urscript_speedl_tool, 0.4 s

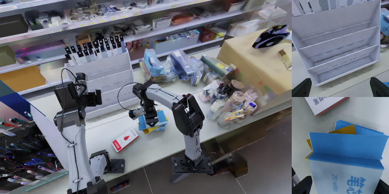R 9 804 393, 5 98 -18, -22 19 96, 92. L -277 577 423, -2 55 84, 100 1 1, 92. Camera 886, -2 83 56, 100 2 0

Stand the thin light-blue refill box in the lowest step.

speedl(in_tool([0.003, 0.002, -0.002, 0.01, 0.01, -0.01]), a=5) # right
rq_move(0) # right
speedl(in_tool([0.000, 0.000, 0.000, 0.00, 0.00, 0.00]), a=5) # left
rq_move(0) # left
